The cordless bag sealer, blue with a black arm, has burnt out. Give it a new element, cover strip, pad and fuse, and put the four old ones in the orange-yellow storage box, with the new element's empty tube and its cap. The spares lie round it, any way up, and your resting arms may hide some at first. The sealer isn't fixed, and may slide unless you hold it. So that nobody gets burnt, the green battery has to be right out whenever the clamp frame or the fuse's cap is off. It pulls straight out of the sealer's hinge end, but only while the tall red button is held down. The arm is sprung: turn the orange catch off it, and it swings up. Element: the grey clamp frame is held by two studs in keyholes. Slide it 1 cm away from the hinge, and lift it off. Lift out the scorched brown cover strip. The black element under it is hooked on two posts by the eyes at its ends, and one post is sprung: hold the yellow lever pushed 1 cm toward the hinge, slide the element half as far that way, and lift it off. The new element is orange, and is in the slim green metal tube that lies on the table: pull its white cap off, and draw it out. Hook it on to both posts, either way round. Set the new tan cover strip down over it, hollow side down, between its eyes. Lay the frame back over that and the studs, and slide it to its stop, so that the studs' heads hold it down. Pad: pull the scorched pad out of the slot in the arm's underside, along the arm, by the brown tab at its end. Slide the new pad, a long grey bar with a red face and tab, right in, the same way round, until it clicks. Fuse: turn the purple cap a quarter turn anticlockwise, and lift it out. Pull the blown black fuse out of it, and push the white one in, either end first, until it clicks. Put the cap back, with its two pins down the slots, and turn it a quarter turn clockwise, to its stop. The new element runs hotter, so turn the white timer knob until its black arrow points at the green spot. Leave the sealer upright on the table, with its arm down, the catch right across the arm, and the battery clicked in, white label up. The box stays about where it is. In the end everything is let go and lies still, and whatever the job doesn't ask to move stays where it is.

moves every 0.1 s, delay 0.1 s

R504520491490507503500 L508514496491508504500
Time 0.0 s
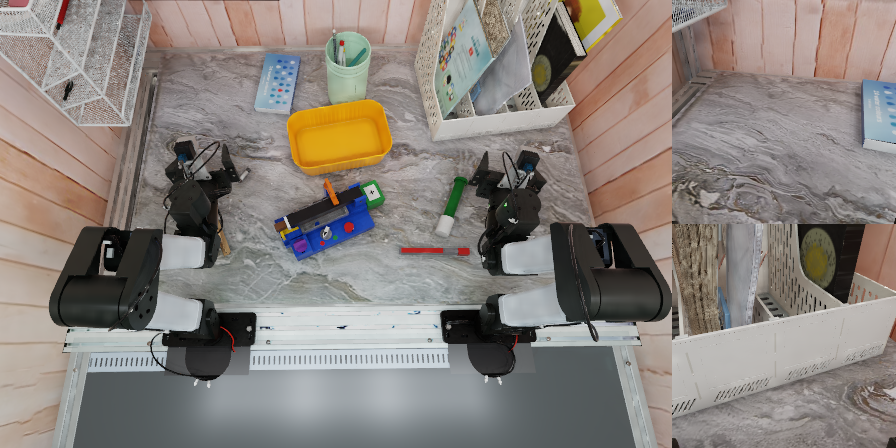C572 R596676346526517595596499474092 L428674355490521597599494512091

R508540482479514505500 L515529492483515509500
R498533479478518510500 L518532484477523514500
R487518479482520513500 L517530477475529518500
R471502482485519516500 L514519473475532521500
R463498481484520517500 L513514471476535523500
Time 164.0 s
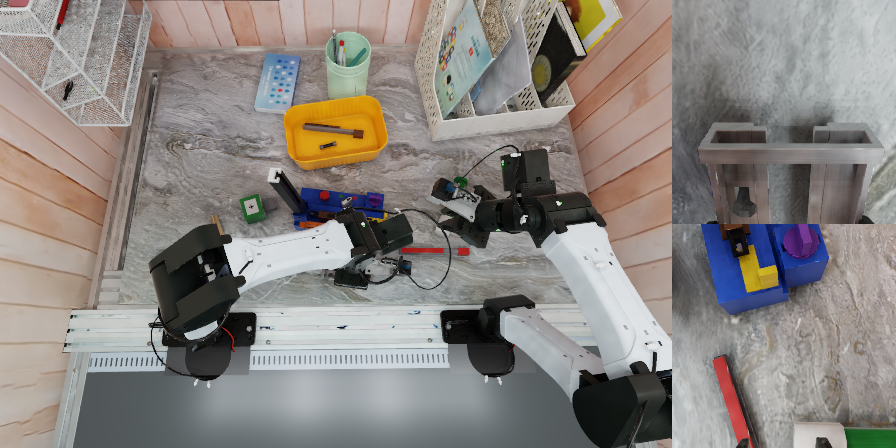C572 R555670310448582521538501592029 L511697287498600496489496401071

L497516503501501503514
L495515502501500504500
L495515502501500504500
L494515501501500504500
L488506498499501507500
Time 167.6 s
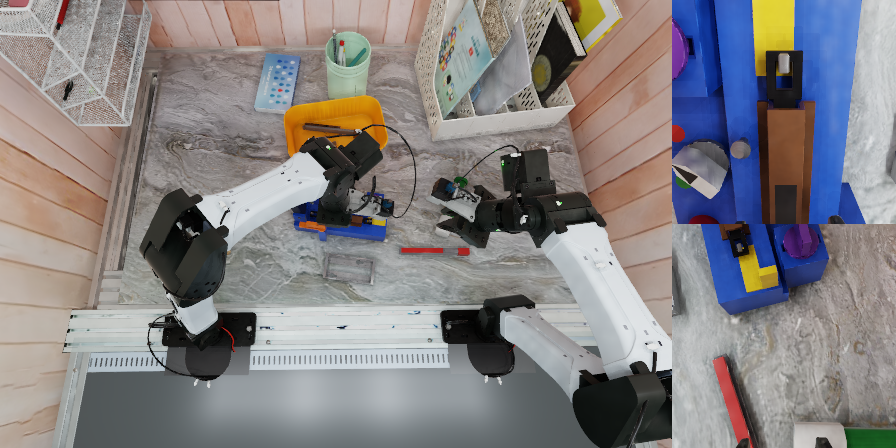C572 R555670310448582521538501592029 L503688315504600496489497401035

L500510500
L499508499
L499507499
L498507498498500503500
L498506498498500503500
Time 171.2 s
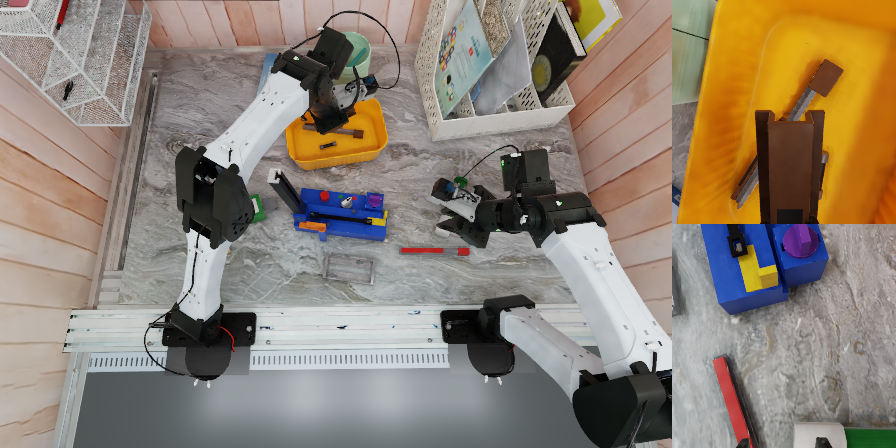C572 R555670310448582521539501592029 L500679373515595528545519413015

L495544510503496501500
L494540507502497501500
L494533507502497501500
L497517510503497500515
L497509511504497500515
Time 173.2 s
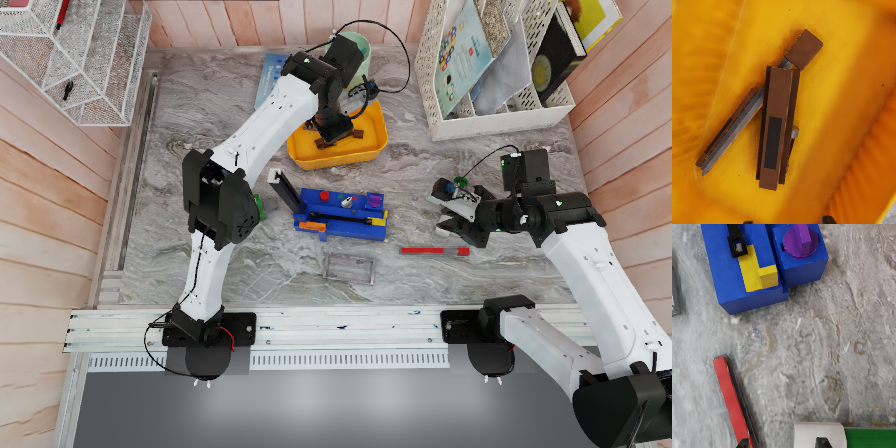C572 R555670310448582521539501592029 L502678359505599516555510417028

L513499419485490503500
L510509426485491503500
L509515434485493503500
L508510450488494501500
L507502463492495500500
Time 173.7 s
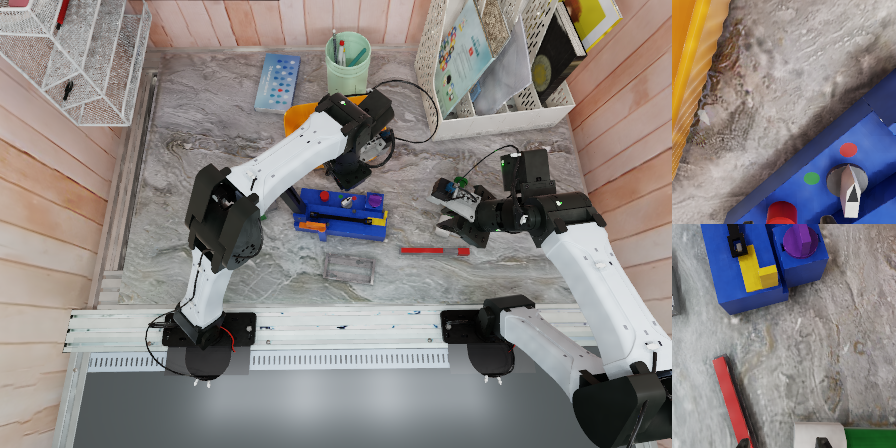C572 R555670310448582521539501592029 L506686333497600497561500421028

L505492477496497498500
L503488485498498498500
L501486490499499497500
L501485491499500497500
L501485491499501497500
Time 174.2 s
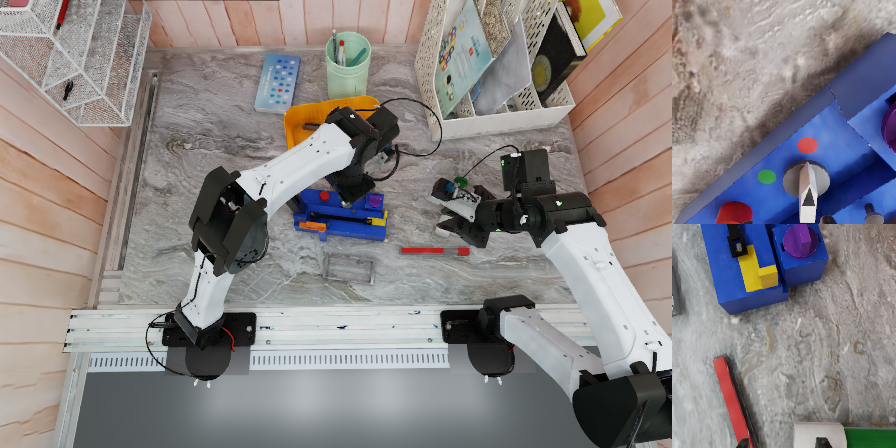C572 R555670310448582521539501592029 L507688329496600494564498423028

L501484491
L501486492
L500491493
L499498494
L499501497
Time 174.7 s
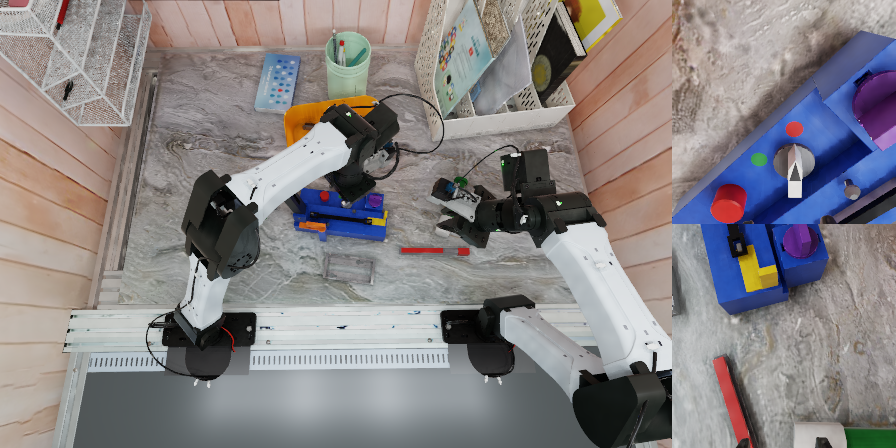C572 R555670310448582521539501592029 L508684327499600494563496422028

L499502499
hold
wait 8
L502511501
L504521502501501500500
L503525501
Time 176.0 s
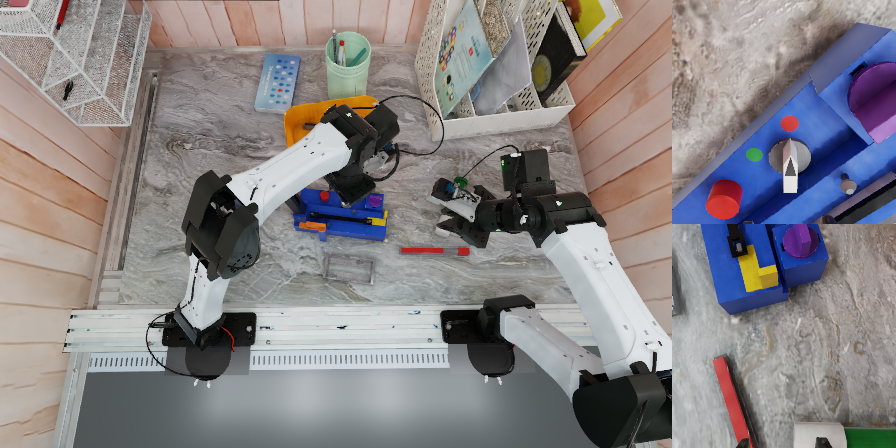C572 R555670310448582521539501592029 L507685327499600493563496422028

L503524501500501500500
L504516503
L504511503
L503512502500501500495
L501515501500501500495
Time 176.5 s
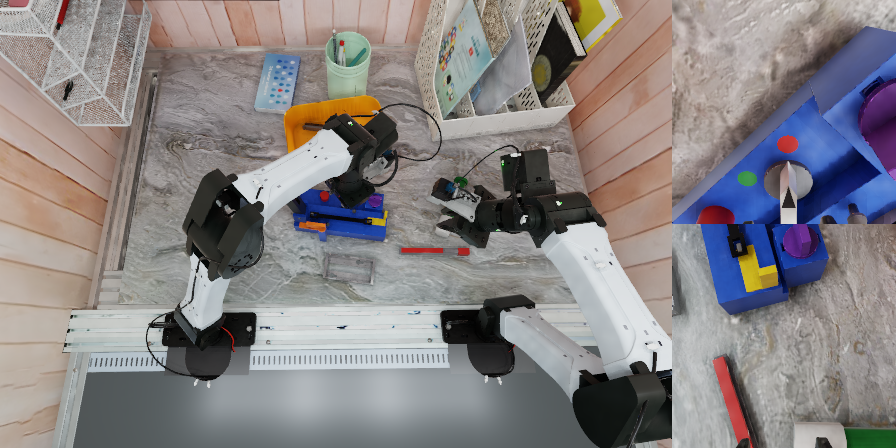C572 R555670310448582521539501592029 L508690327499600494563496422027

L501514501500501501493
L501512500499501501495
L502508502500501500492
L502508501500501500492
L502507501500501500492
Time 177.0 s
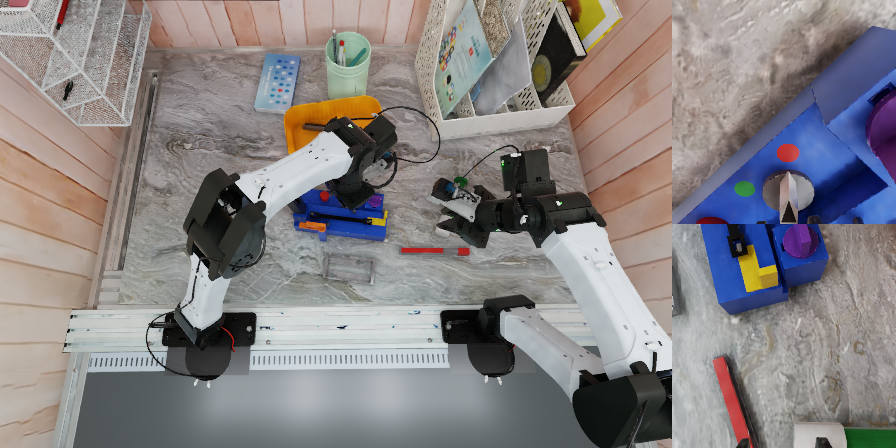C572 R555670310448582521539501592029 L508691327499600494563496422013

L501507500500501501494
L500507500499501501495
L500506500499501501495
L500505500499501501495
L500505500499500501495
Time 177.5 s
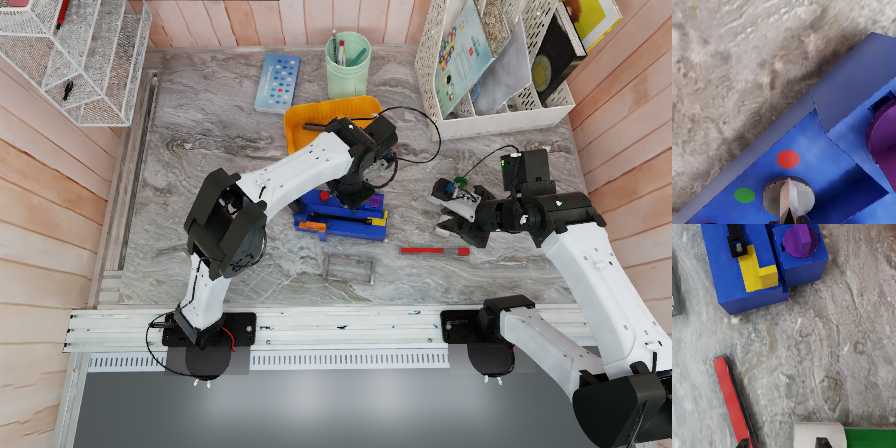C572 R555670310448582521539501592029 L508692327500600494562496422008

L499505500499489501506
L499505500499478501500
L499505500499465501500
L498505501499457500500
L498505501498451500500
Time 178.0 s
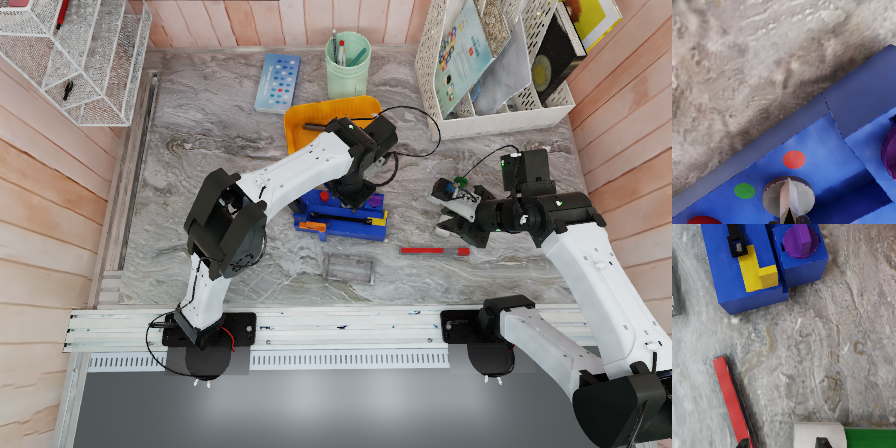C572 R555670310448582521539501592029 L508692327501600494581496442008

L497505500498448500500
L497505500498446500500
L498505499498445500500
L498505499498445500500
L498505500498444500500
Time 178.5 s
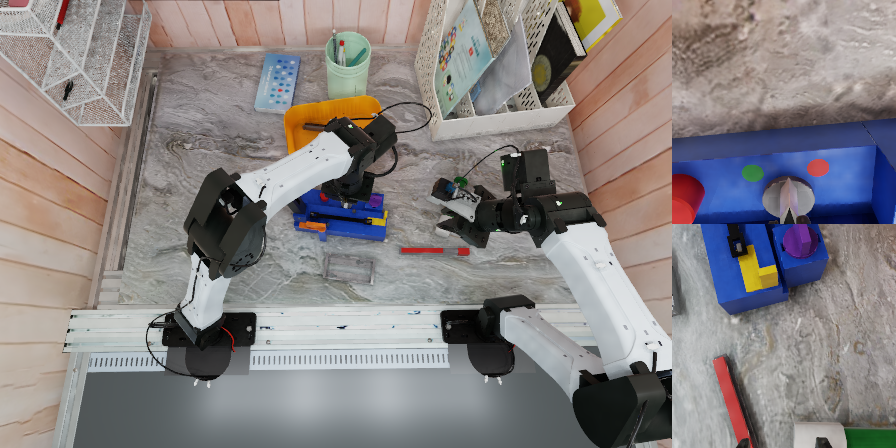C572 R555670310448582521539501592029 L508692328504600496600496492008

L498505500498445500500
L498505499498446500500
L498505499498452500500
L498505499498458500500
L498505499499468500500
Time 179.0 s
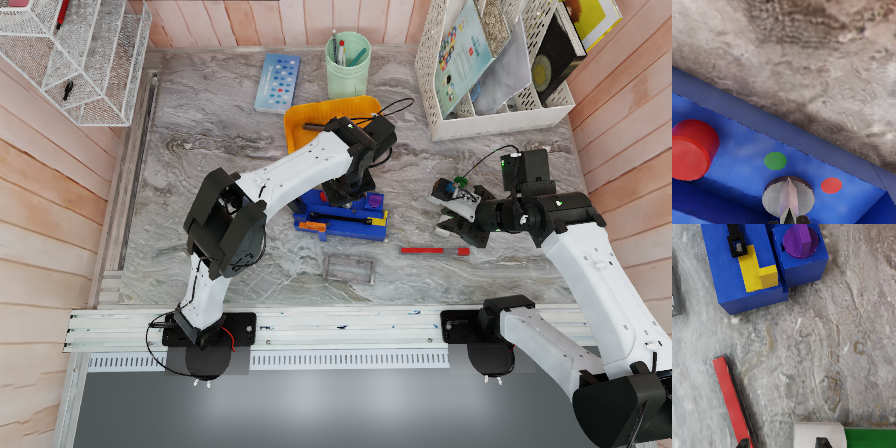C572 R555670310448582521539501592029 L507692329506600498588496548008

L498505500499475500500
L499505500499484500500
L499505500499489500500
L499505500499493500514
L499505500499495500510
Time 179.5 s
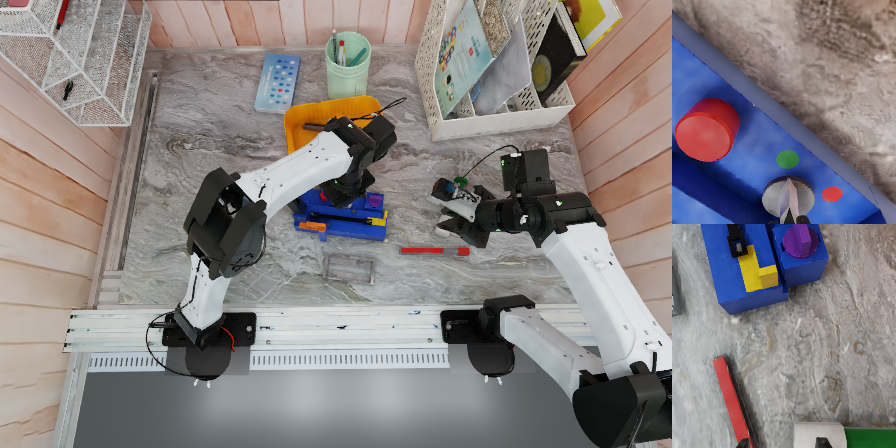C572 R555670310448582521539501592029 L507692330506600499578496563012

L499503500499496500505
L498495500500497499500
L498492501501497499500
L499492500
L499492500
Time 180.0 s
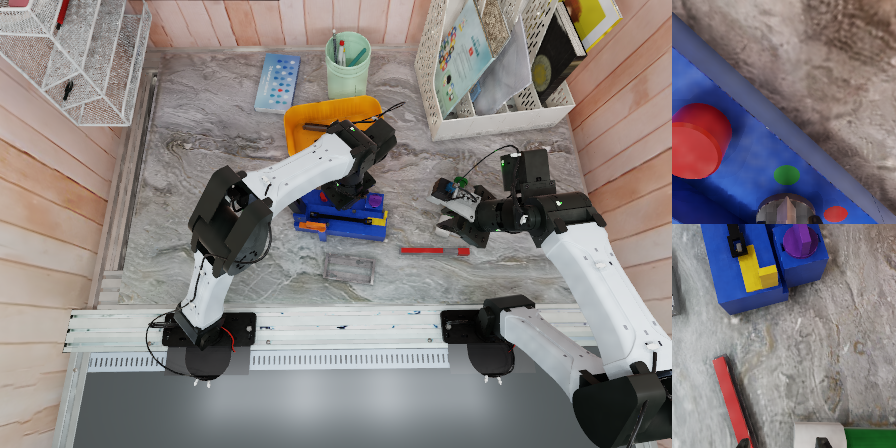C572 R555670310448582521539501592029 L508695329506600497576497565018

L496488497500500501500
L493485495499501502500
L496475497500502501500
L499466500501503499500
L501466502502503499500
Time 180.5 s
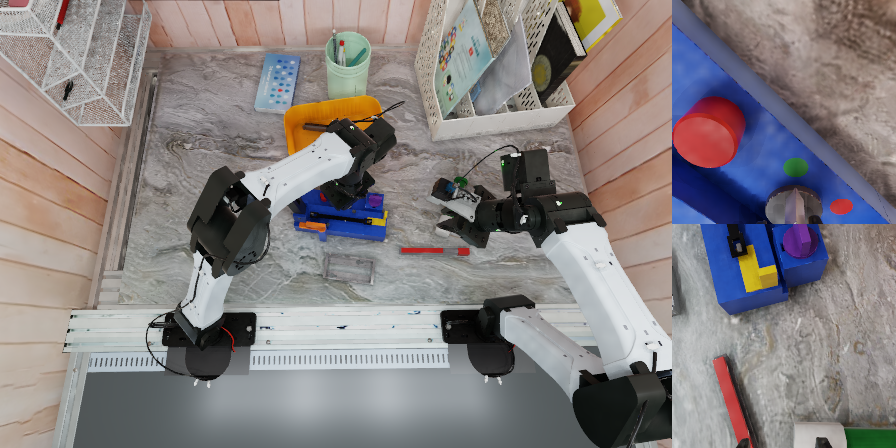C572 R555670310448582521539501592029 L507692329505600497576498565018

L500470501502503498500
L498480499501503500500
L497487498
L499490499500503500500
L499490501
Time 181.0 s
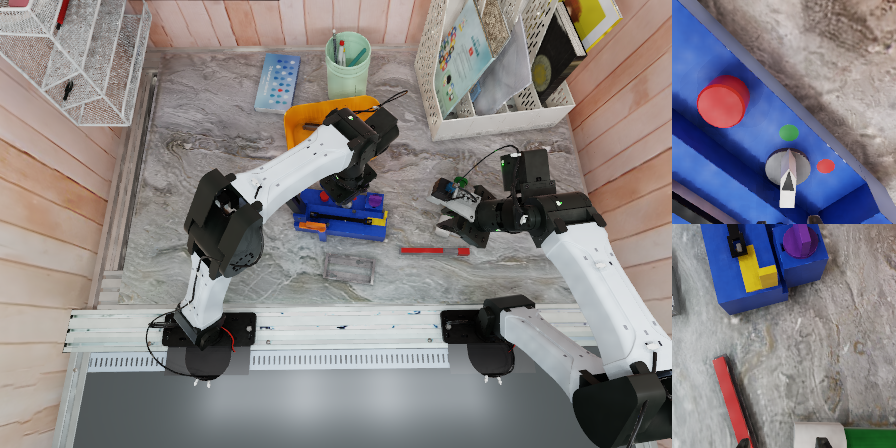C572 R555670310448582521539501592029 L507687329506600498576497565018

L500491501501503499500
L501492501
L500495500
L500496501
L500497501
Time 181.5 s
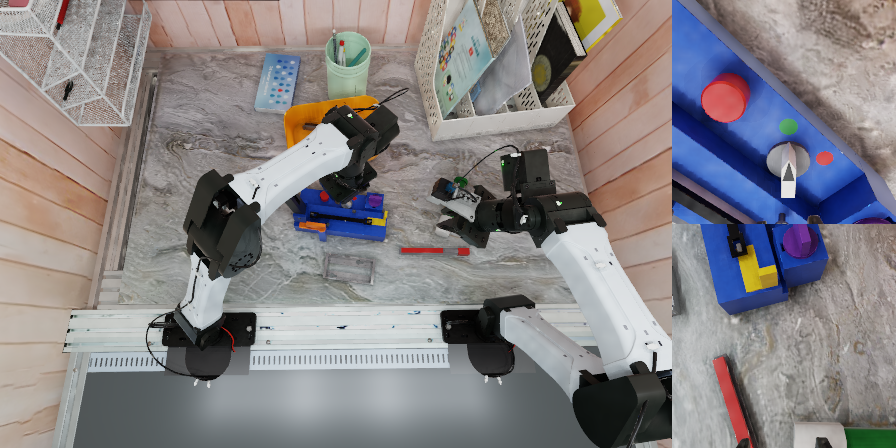C572 R555670310448582521539501592029 L507685329506600498578497563018

hold
hold
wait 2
R497501501495505503500 L500500500500508500500
R494501501491510506500 L500499499500516500500
R489502504484516511495 L500498498499527499500
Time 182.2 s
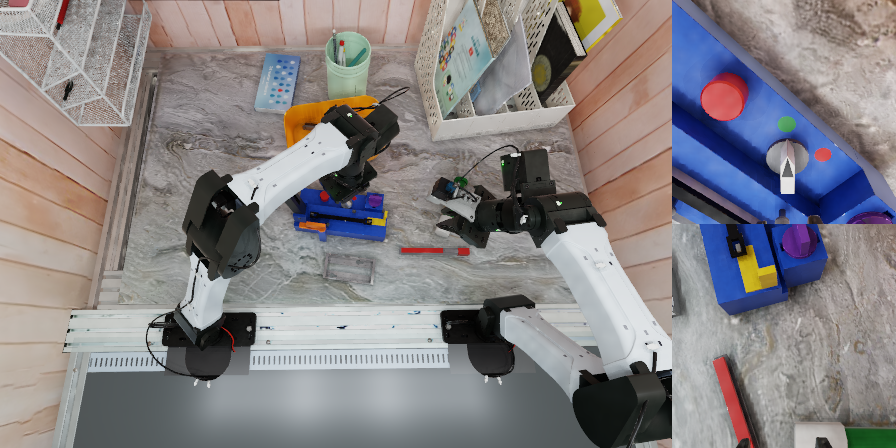C572 R555670310448583521542504591029 L508684329506600498581496559018

R484503507480520515495 L500497497498534498500
R479506509475523519495 L499495495497540497500
R476506511472525521495 L498494494497544497500
R475507511470527523495 L497493494497547496505
R474508511469528524495 L497493496497548496505
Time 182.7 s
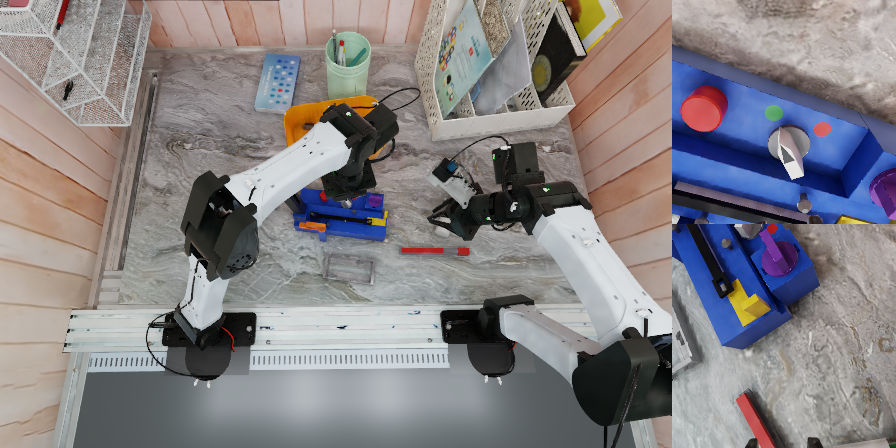C572 R550674314438577514561537570020 L508683326507599492599495516019

R474508511469528524495 L497494496497548496500
R474506513469528524495 L497495496497548496500
R474505515470528525495 L497498493498549496500
R474504516470528525495 L498500492499549496500
R475506514473524523495 L499501494501549495500
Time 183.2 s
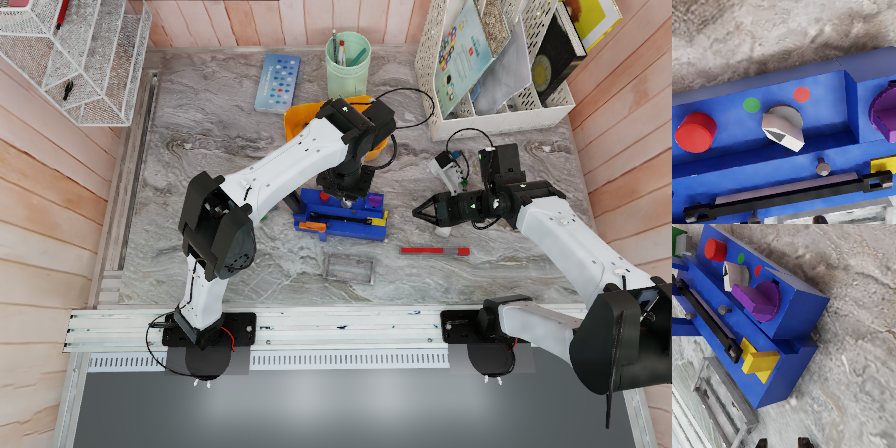C572 R543680317424563512564573524012 L507680324504599486591490459022

R476506512476521521495 L499504493503549495500
R475510504482513515495 L499508492504549495505
R473514497486507510495 L501509494505549495505
R479508498492503506500 L502510496507549494500
R488503502497502504500 L504510496508550494500
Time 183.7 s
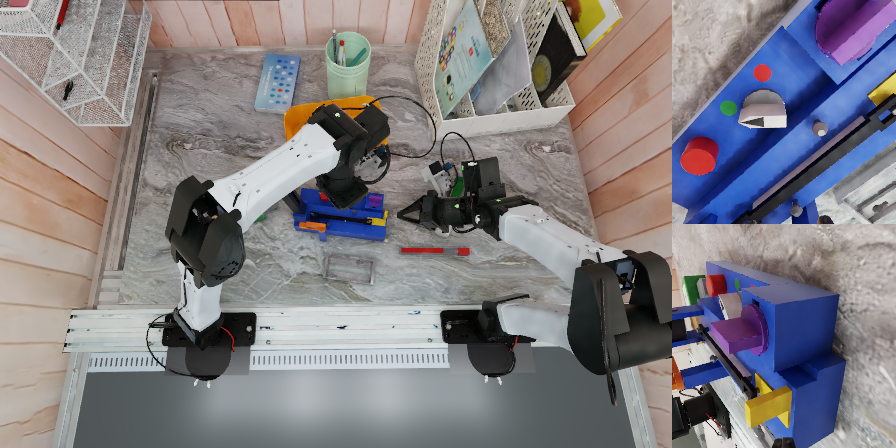C572 R535686316417554510554584492000 L504680319502599487549488413026

R495498505500502503500 L502510494508548495500
R497499503 L502510495508546495500
R497500501 L501510496507539496500
R497501500 L501510497506533496500
R498501499 L503509499505524496500
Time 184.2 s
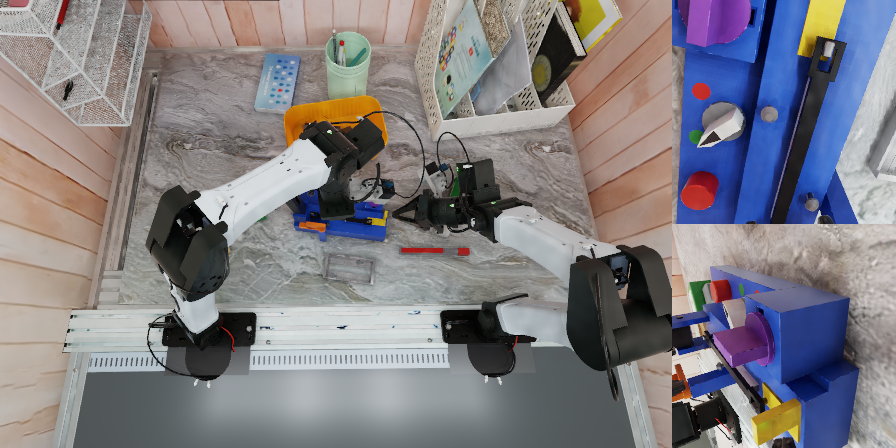C572 R534686317416553512552585492000 L501682315502600493502492400026

R498501499 L504508500504518497500
L505507501503511498500
L505506501502507498500
L503506501501504499500
L502506500
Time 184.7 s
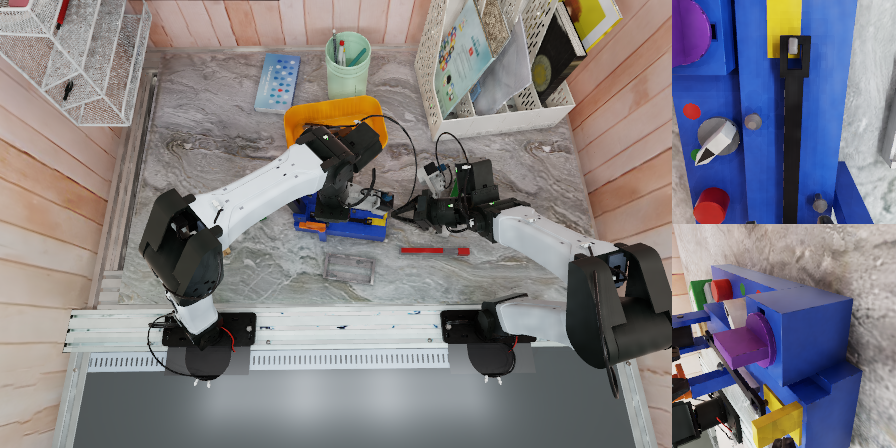C572 R534686317416552512552585492000 L502682315503600495490495401026

L502506500
L502505500
L502503500
L502502500
L501502500
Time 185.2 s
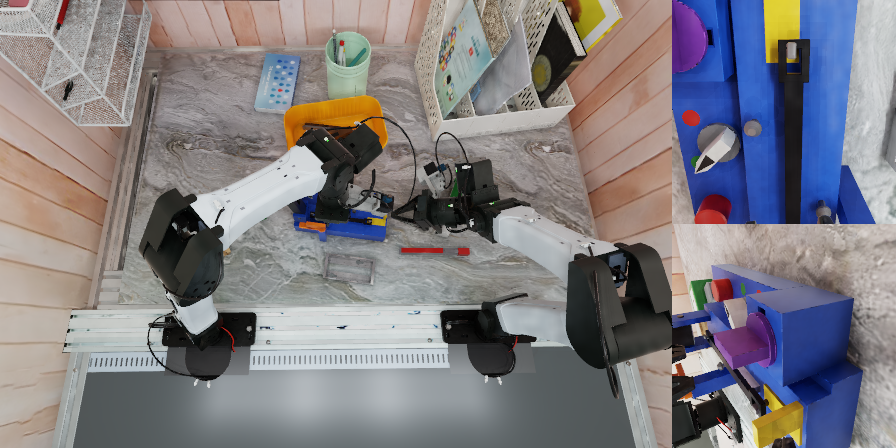C572 R534686317415552512551585492000 L502684316503600495489496401026

hold
hold
L499502499
L499502499
hold
hold
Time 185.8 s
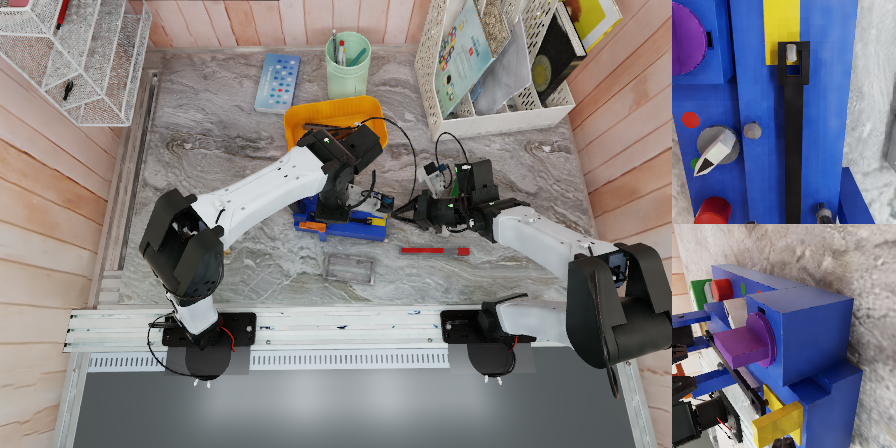C572 R534686317415552512552585492000 L502684316503600495489496401026

hold
R497500500 L501509500
R494499501 L502516501500499499500
R494499501 L502516501
R493499504 L502515501
R493499505502501500500 L503513501
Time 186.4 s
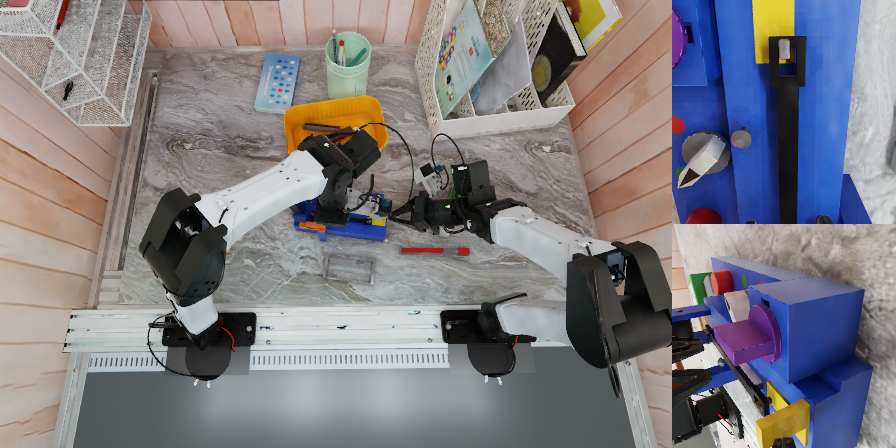C572 R531686316415552510551586492000 L502688315503600495489495401026

R491499506 L503513501
R490499505 L503511501
R493499506 L503508501
R496499506 L502506501
R499499506 L502505500
